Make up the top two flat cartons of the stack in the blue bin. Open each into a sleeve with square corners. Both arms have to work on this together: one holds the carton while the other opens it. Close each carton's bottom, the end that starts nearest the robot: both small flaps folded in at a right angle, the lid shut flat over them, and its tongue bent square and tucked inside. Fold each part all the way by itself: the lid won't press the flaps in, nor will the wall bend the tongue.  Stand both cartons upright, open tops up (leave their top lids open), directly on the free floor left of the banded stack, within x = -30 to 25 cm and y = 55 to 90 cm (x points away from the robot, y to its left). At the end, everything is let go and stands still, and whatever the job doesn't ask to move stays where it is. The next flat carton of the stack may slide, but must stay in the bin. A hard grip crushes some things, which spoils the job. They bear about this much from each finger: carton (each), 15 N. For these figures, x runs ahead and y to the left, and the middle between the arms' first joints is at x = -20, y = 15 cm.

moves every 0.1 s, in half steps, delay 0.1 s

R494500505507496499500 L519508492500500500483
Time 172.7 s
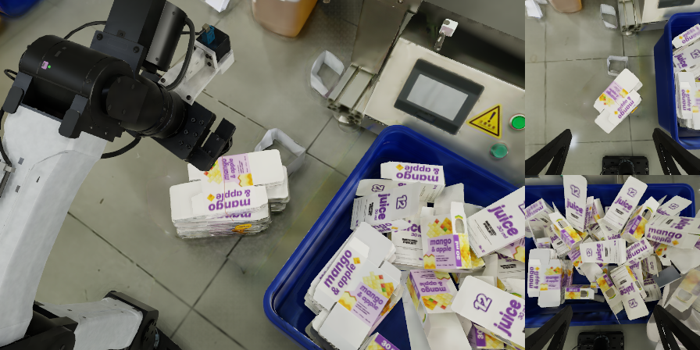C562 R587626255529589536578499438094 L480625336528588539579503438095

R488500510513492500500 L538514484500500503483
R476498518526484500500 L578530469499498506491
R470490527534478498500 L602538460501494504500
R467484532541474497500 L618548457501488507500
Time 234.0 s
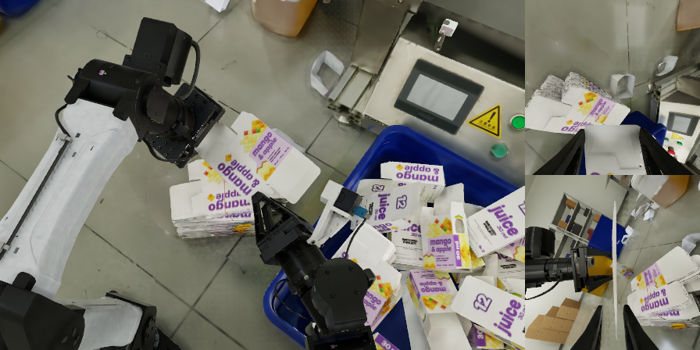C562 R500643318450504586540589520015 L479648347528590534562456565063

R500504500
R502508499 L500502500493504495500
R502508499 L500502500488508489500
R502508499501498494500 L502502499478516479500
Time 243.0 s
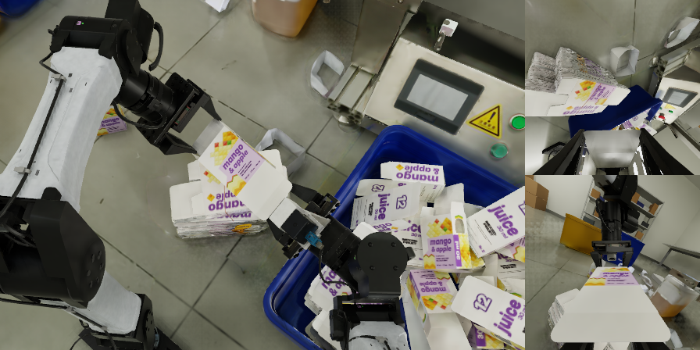C562 R501638320425491566563458566038 L479648348554584505562457565063

R501506507497502500495
R501506507
R501506504
R501506504
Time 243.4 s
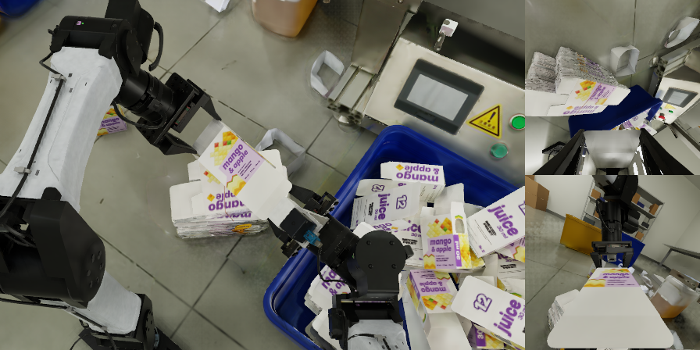C562 R500637320425491565562458566032 L479648348554584505562457565063

R501506504
R501504504
R501504504
R501504504
R503504503
R501504502
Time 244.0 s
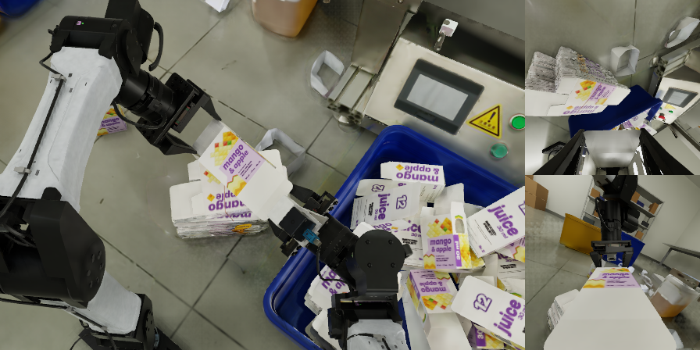C562 R500638320425492566563458566032 L479648348554584505562457565063

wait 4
R509500492
R516502484
R534502466
R550504448
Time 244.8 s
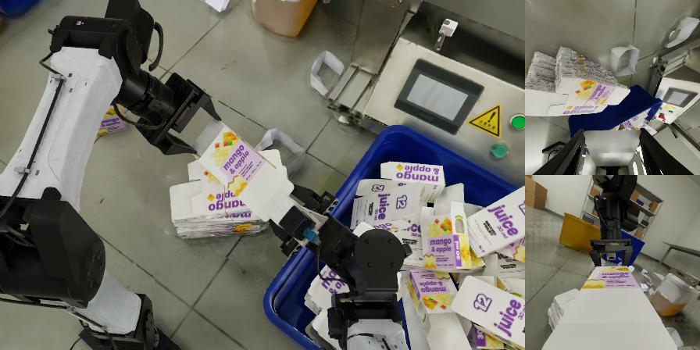C562 R501639321426492567563459566032 L479648348554584505562457565063

R556496439509498495500 L501500502506500495500
R546482436520496489500 L503498503512500490500
R525478433513500484500 L506480513528512490500
R514478429500506482500 L510458528544524490500
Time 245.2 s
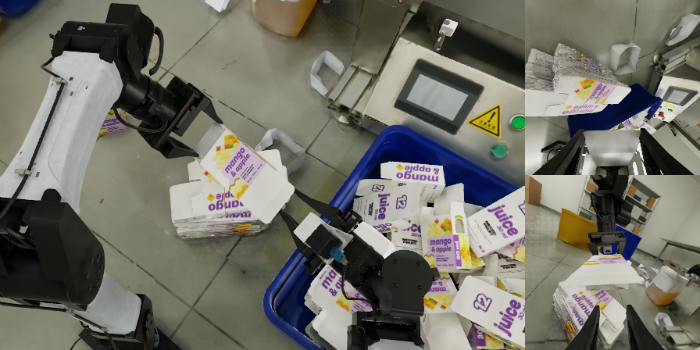C562 R510641315428494569565458564032 L480649346556583505561455565063

R495480434482516484500 L518434540557540494500
R485494445467526488500 L523420546567552496500
R474524459452534498500 L527410545572558500500
R469548469443540506500 L531414537571562504500
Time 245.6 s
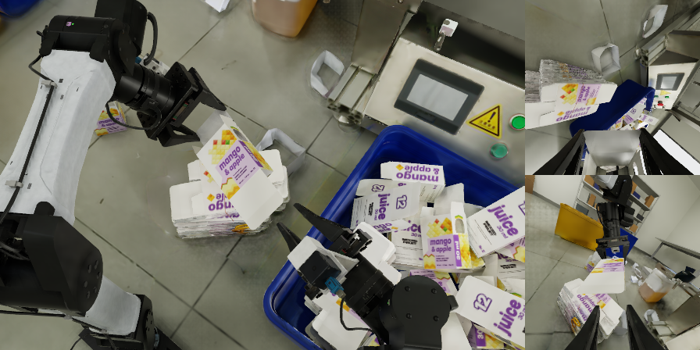C562 R508631305433499574566454559032 L482640350560578514568440542063

R469560481439542517500 L533424524566564511500
R471558487439542527500 L535428518565564516500
R472550497442538537500 L532428507565562519500
R470538504450536546500 L530430501566558523500
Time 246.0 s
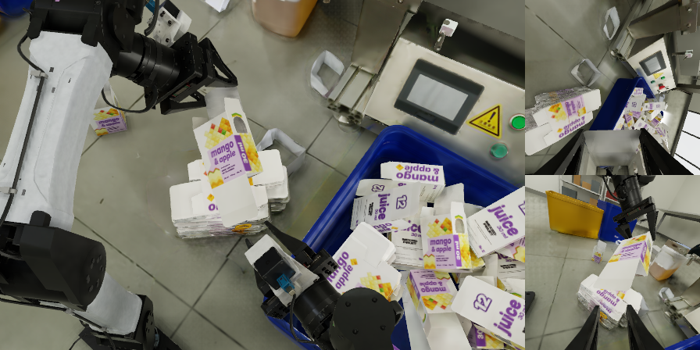C562 R498636301443516581576474559032 L487627354564574521576435499063

R464520517458528556500 L526434497567554530500
R458508527463520565500 L523438494568552535500
R457490538472508573500 L521444491570548541500
R452464542483500579500 L515446490571544542500
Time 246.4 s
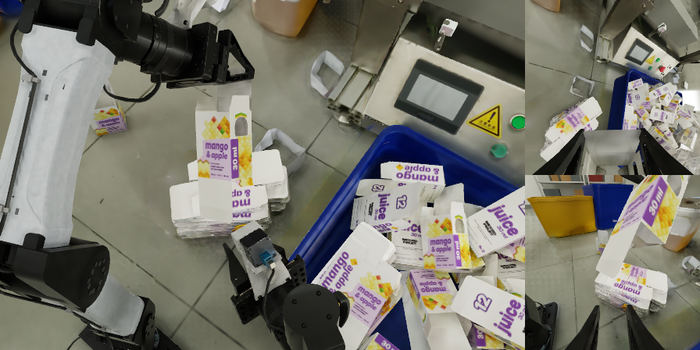C562 R490645302448526581585506553032 L493615351563573527576450458063

R451446541493490579500 L511454488568538542500
R446434535501482577500 L505450488567534538500
R451428522507478565500 L498452491558526530500
R462428513512480552500 L494456499550518523500
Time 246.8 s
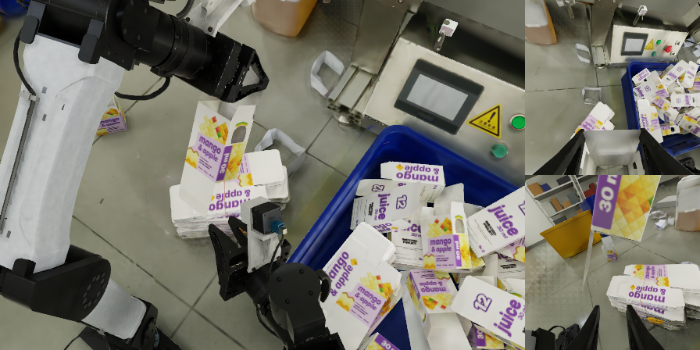C562 R484648310442519579578539549032 L497610346557575533569477432063

R476430502515484537500 L493468511537510516500
R487438497515488524500 L493476516527504511500
R493448495513492515500 L495478519521500506500
R496458495512492511500 L495478519518498503500
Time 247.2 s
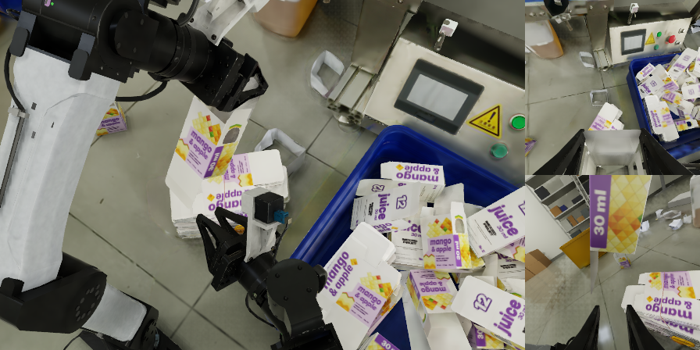C562 R481644311436509576569549552032 L497608345554575538566490425063

R496464495510494510500 L497478518517498502500
R498466494510494510500 L498478517517500502500
R496472495508496506500 L499478514516500500500
R499480496507496505500 L502484512513500500500
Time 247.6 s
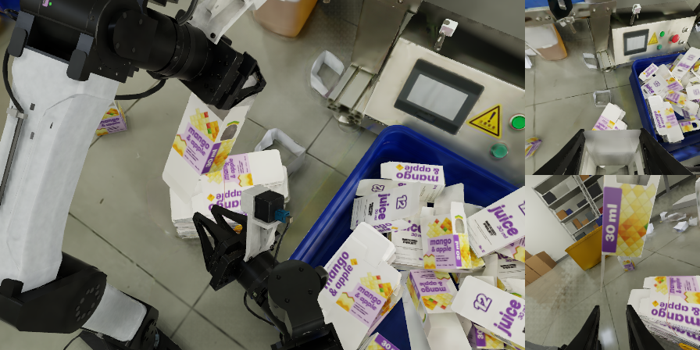C562 R480641311434505575566550555032 L496607346553574540566494425063

R502486499 L501490507507500499500
R503492500 L501494502
R504496502
hold
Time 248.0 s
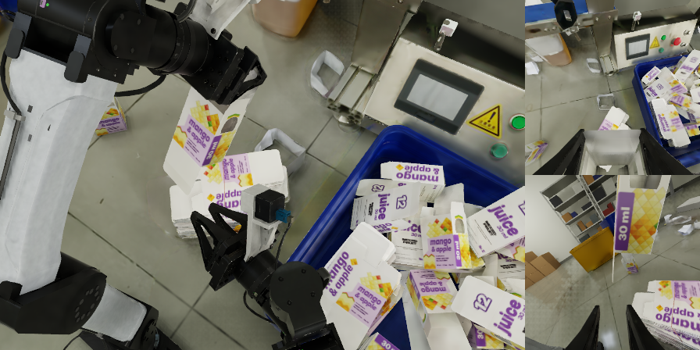C562 R479639311433502574564550558032 L496606347553573544566497425063

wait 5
R495500507
R489500515494500499500
R482502522494500499500
R477516529490500498500
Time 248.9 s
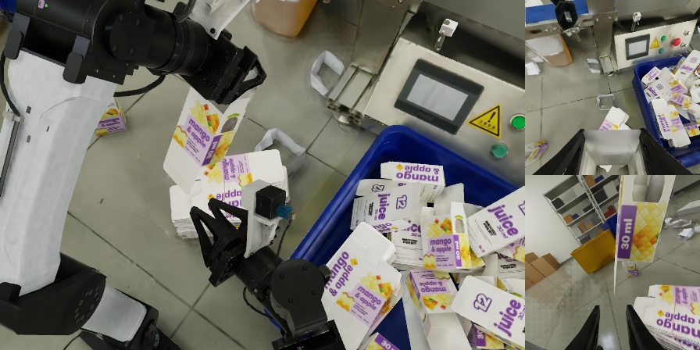C562 R479636312433499574564549559032 L496605347553572544566497425063

R476534530487500497500
R472540529485500497500
R473536520487500497500
R477530516490500498500
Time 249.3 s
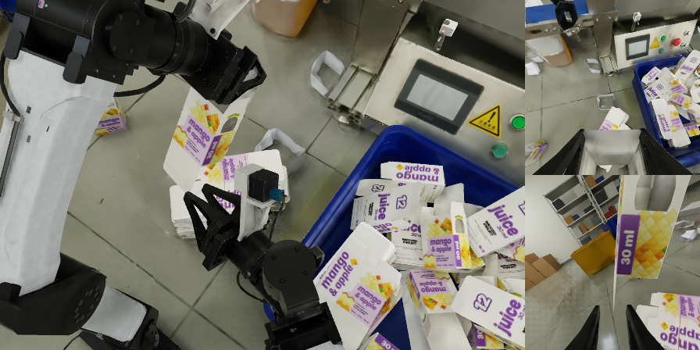C562 R477635316432500573563550559032 L496605347553572544566497425063

R485530510490502498500
R489530506490502498500
R490528503490502498500
R491528502492502496500
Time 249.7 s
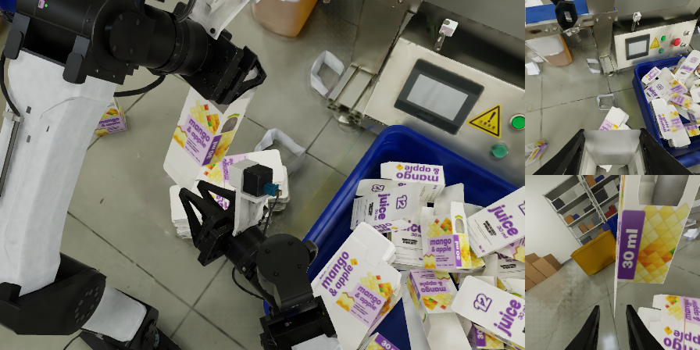C562 R475635318432500573563551559032 L496605347553572544566497425063

R491528502492502496500
R493528504492502496500
R493526504492502496500
R497520503493502498500
R498510501
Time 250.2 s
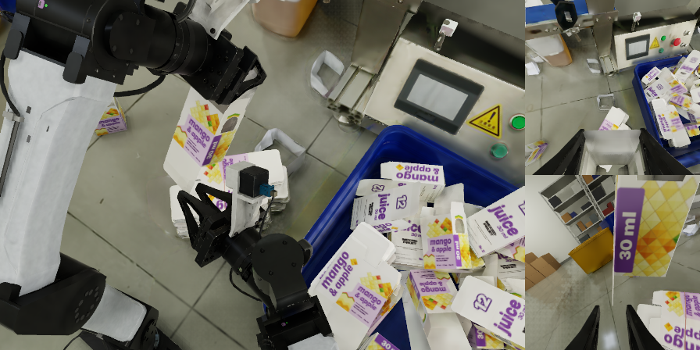C562 R474638318432503574564552557032 L496605347553572544566497425063

hold
hold
hold
R499498498500498500474
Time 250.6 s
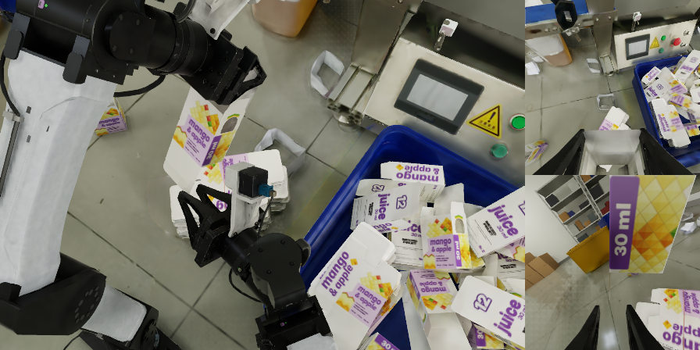C562 R474639318433504574565552556032 L496605347553572544566497425063

R499498498500498500474
R501500502510498490487
R503500503520498481500
R509502508541498458500
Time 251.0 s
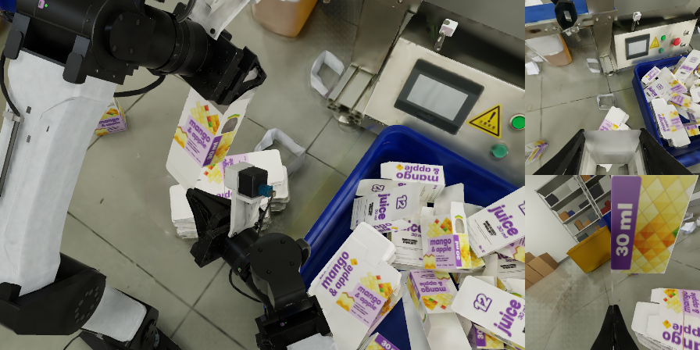C562 R474639318433504574565552556002 L496605347553572544566497425063

R515504511558498439500
R521504516579496417500
R525502518592494401500
R527496520604494388500
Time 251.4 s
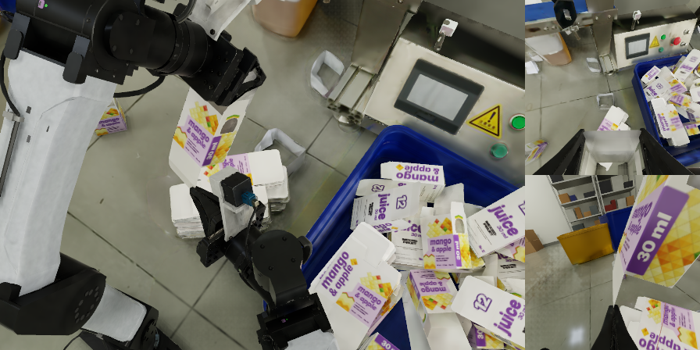C562 R476641320434505575574516565002 L496606347553573543566497425063

R525490518612492381500
R523486515615492379500
R523484515615490376500
R519480513614490377500
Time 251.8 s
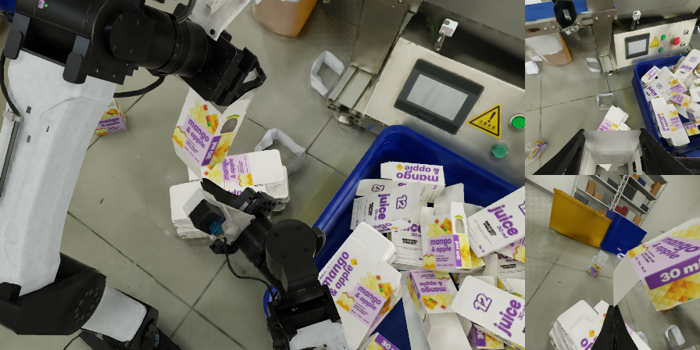C562 R479640323434504575561445557002 L496606347553573543566497425063

R516480510611492377500
R514484507602492387500
R511488504592494395500
R508492501573494416500
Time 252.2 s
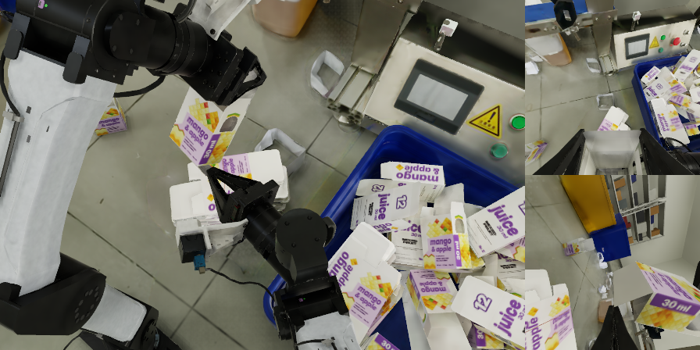C562 R482637325434502575515403516002 L496605347553573543566497425063

R507494499557494434500
R506496498537494457500
R506498498522496474500
R506498498511496485500
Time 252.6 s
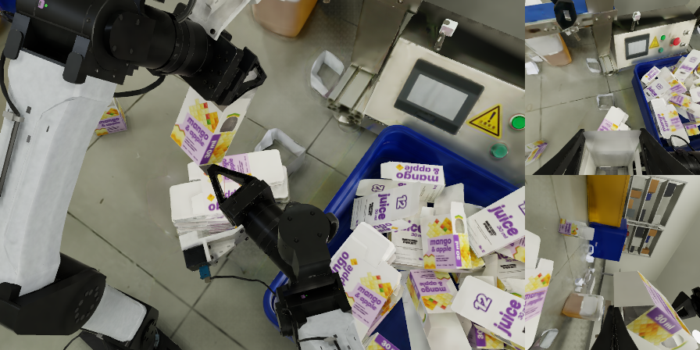C562 R482636326433503575485402490002 L496605347553573543566497425063

R505498496506496492500
R506498498503496495500
R507496496
R506496498
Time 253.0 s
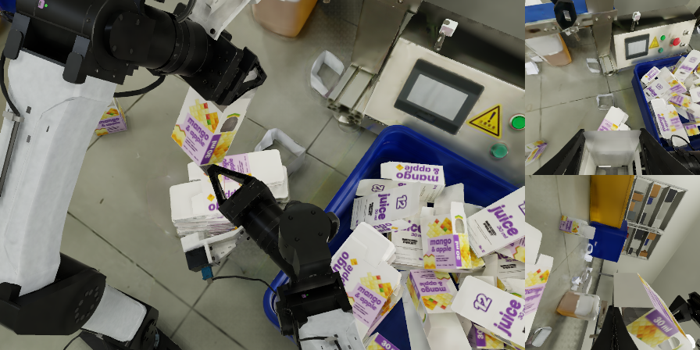C562 R482636326433503574481403487002 L496605347554572543566497425063

R503496497
R500494497
R500494497
R502494499
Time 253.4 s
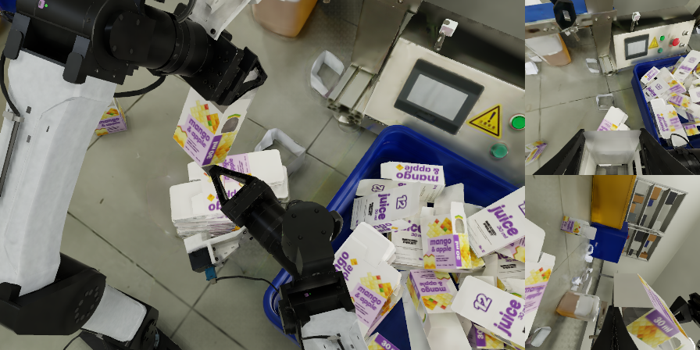C562 R483637326432504573480403487002 L497605347554572543565496425063

R502494499
R502494499
R502494499501502502507
R502494499501502502507
R502494499501502502506
R502496499
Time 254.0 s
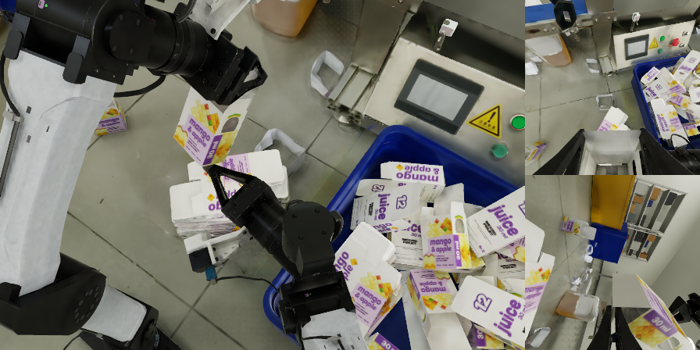C562 R483636325432503573480403486007 L497605347554572543565496425063

hold
hold
R510502490
R517502480
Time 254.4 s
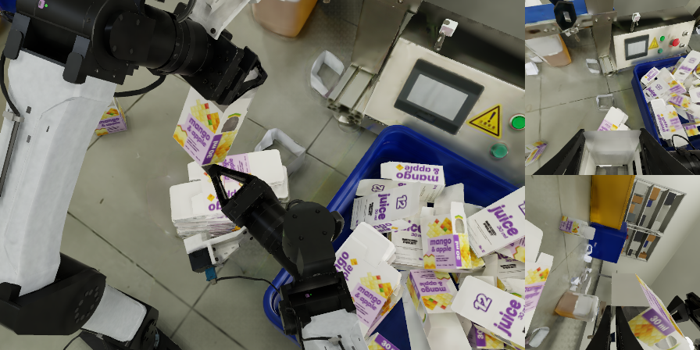C562 R483635325432503573481403486008 L497605347554572543566497425063

R513502469492504525500
R503504463484506547500
R486506467478508570500
R474498472475512583500
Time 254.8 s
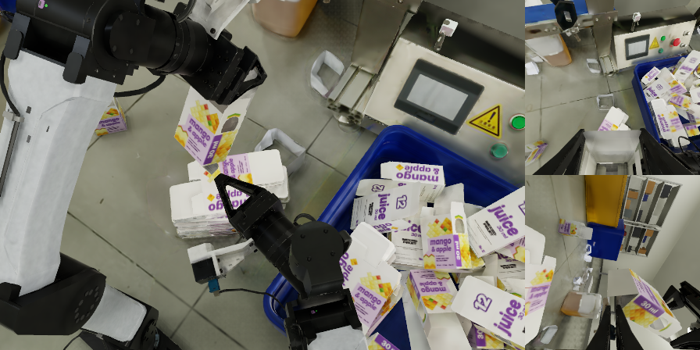C562 R485636321434499575491401491008 L496605347554572544566497425063

R464486478477514592500
R467490488475516596500
R470494514477514573500
R474494534484512550500
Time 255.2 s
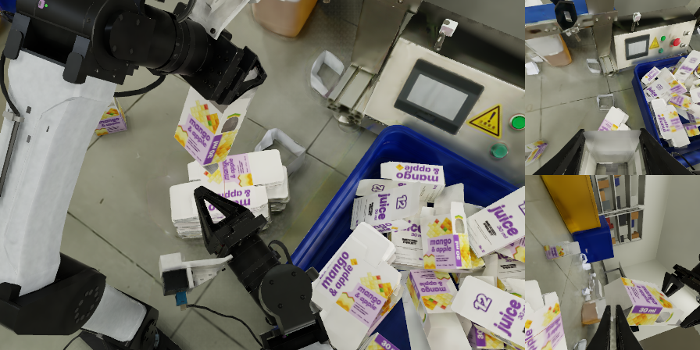C562 R477635316440483578530405502008 L496605347554572544566497425063

R493496542493510529500
R505500540497508518500
R511514529498506510500
R515518524497504505500
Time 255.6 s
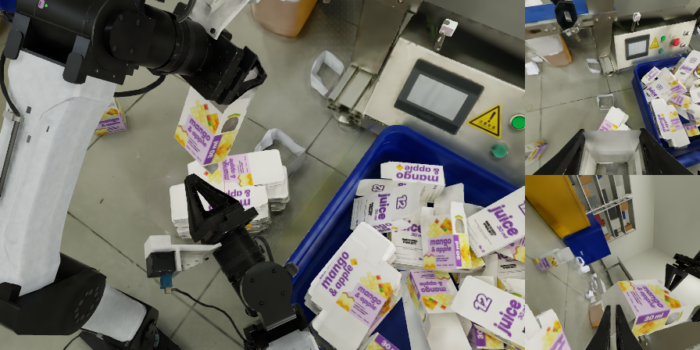C562 R475633320446477581544410504008 L496605347554572544566497425063

R518516524
R518512524
R512512521
R508512519
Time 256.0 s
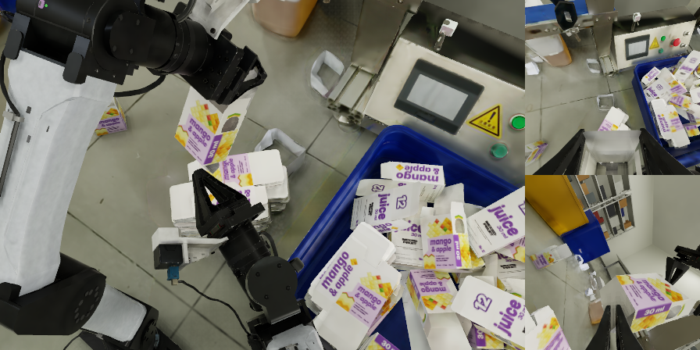C562 R478633323448477582545411504008 L496605347554572544566497425063

R508512519
R508512519
R507512518
R506514516
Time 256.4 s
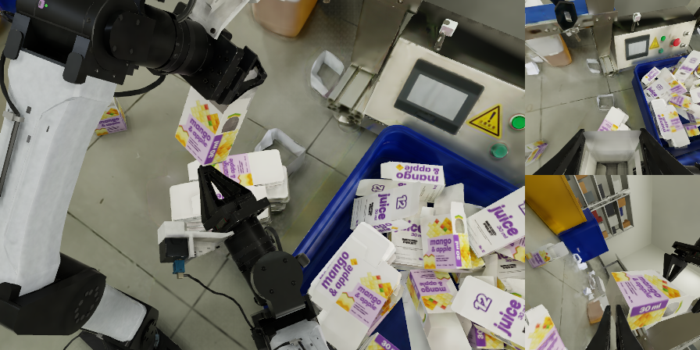C562 R480632325449476582546411502008 L496605347554572544566497425063

R501516514
R501516514
R501516514
R503516516
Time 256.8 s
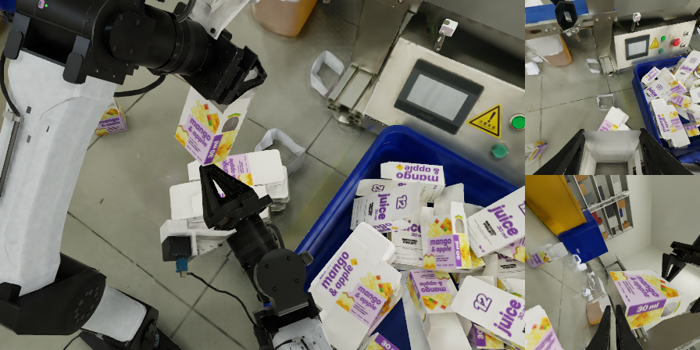C562 R480632325448475582546411503008 L496605347554572544566497425063

R501516514
R501516514
R501516514
R501516514
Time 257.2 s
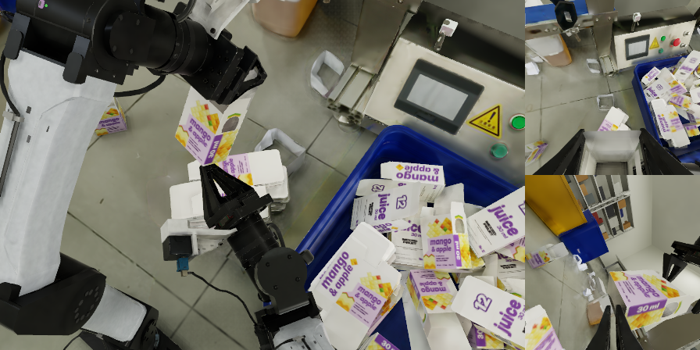C562 R480632325447476582546411503008 L496605347554572544566497425063

R502514512
R501512504
R498506501
R497504500
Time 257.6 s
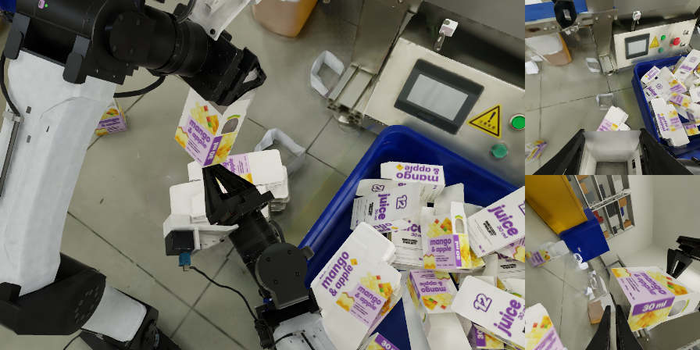C562 R481633327448477582546411504008 L496606347553573543566497425063

hold
hold
hold
hold
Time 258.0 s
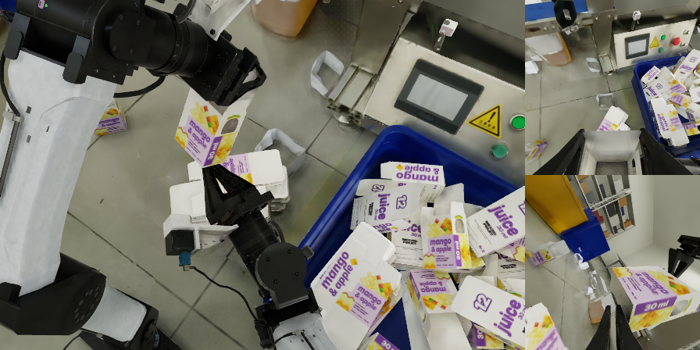C562 R480634327448477582546411504008 L496606346553573543566497425063

hold
R509506485
R515510472
R533510452
R547500438
R569466427507500502500 L490508513504494499500
R577444421510498502500 L479516525507488496500
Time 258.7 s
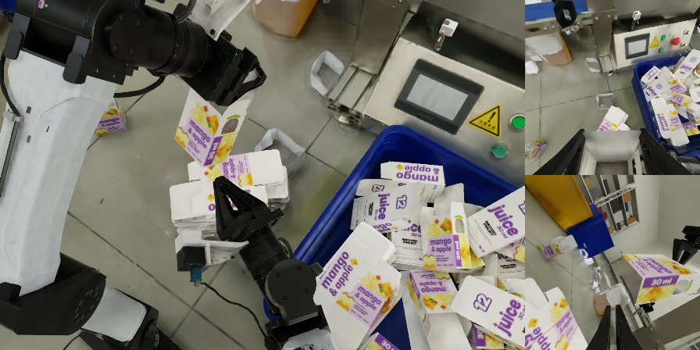C562 R484639323449482584545411508008 L496606346553573543566497425063

R576442422510496502500 L457536548516476492500
R568452426506494501500 L435542572527464488500
R545478442499492498500 L417548597537452485500
R530498455493492498500 L411544618546446483500
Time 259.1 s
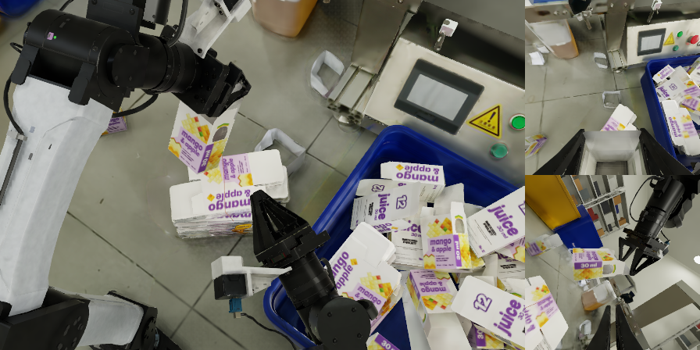C562 R500628311451474583547412499008 L489617351549571550574497432063

R510514471490492498500 L407542632552442481500
R502522483489494499500 L404538639554440481500
R497520490490494498500 L405532636557440481500
R498518491492496499500 L405524633560442482500
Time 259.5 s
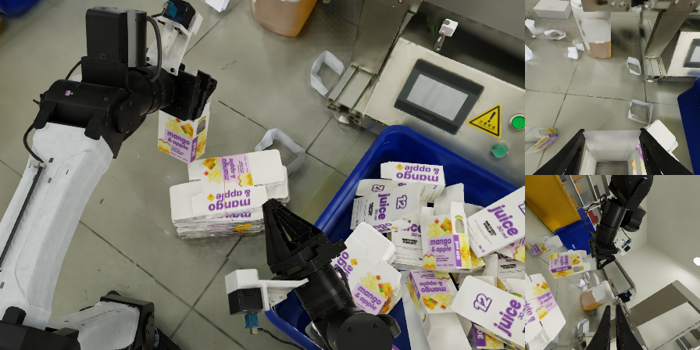C562 R502626308449474582547412501008 L474634366535560572589502455063

R500516490493498498500 L407524623558444483500
R501514492494498499500 L409528616556448483500
R501510492 L425544598548456486500
R501504494 L437552578542464488500
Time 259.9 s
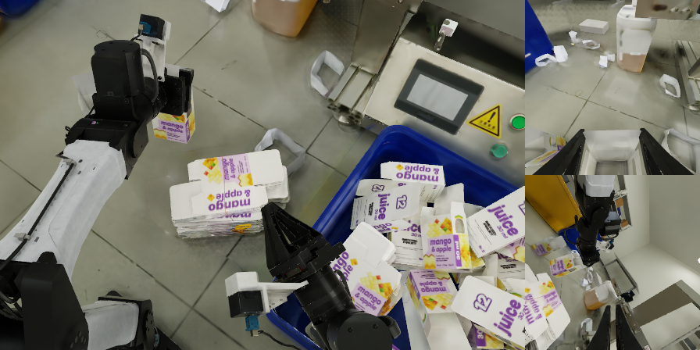C562 R502628307448476582546412503008 L462648382518544588598502479063

L460552552535474492500
L473552533529482494500
L481534521525488495500
L486520517520492496500
